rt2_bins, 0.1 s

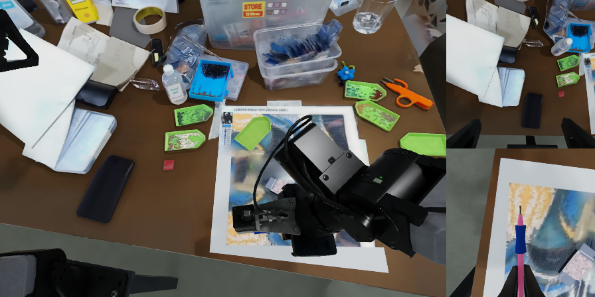R 150 -58 53, -6 32 -95, 98 21 0, 8. L 275 356 294, 44 0 -90, 1 -100 0, 92. Camera 60 -5 540, 42 14 -90, 16 -98 -8

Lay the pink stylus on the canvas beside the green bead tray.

0 130 127 129 128 128 126 255 128 128 128 128 128 128 0
